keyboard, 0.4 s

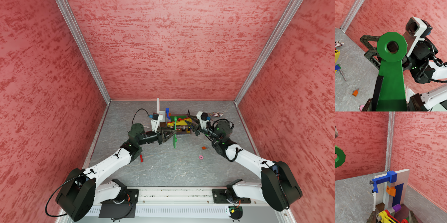R 123 605 453, -82 -5 56, 57 -12 82, 37. L 34 601 374, 96 0 29, 23 -61 -76, 39. Camera 892, 1 77 64, 100 -1 0

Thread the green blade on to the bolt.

R> d2 r15 s34 k11 q11 j5 z3 L> d3 f30 s12 i6 e7 x39
